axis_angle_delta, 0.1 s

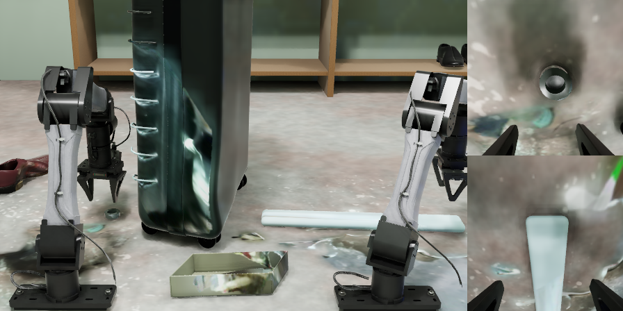R 342 -547 106, -1 1 -100, -100 8 1, 92. L 374 318 68, 2 0 -100, -15 -99 0, 61. Camera -1019 -22 663, 94 0 -33, 1 -100 0

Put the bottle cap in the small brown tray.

right rotation: -0.78 -0.61 -0.14 0.1; gripper: 9.2
left position: 1.5 -0.4 0.5; rotation: -0.02 -0.26 0.96 3.6; gripper: 6.2
